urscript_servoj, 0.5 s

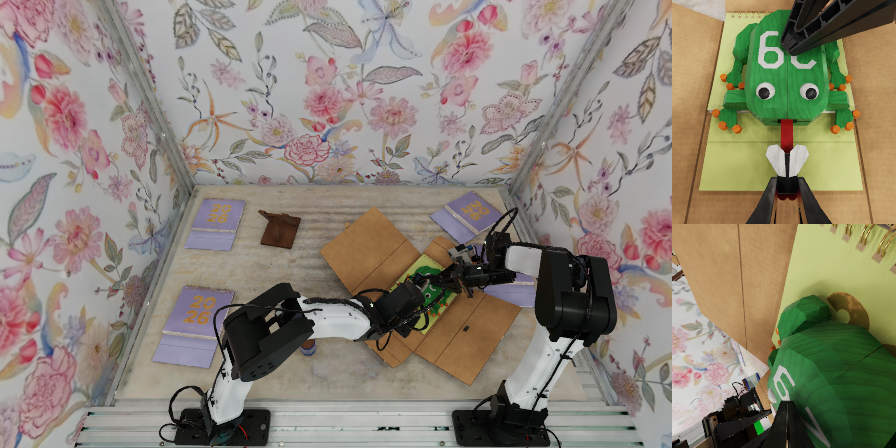R joints -9 110 61 -37 -58 11, 343 -212 57, 16 83 -53, -21 -50 -84, 0. L joints -62 114 69 -2 -11 -15, 264 -125 48, 49 -49 -73, -69 -72 2, 13. Camera -136 65 878, 64 -1 -77, 0 -100 1
servoj([-0.1488, 1.9207, 1.0608, -0.6507, -1.0037, 0.1890]) # right
rq_move(255) # right
servoj([-1.0794, 1.9979, 1.1976, -0.0368, -0.2007, -0.2572]) # left
rq_move(219) # left

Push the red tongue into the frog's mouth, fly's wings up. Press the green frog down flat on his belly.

servoj([-0.1587, 1.9412, 1.0443, -0.6536, -0.8907, 0.1945]) # right
servoj([-1.0635, 2.0406, 1.2647, -0.0350, -0.1908, -0.2329]) # left
rq_move(255) # left
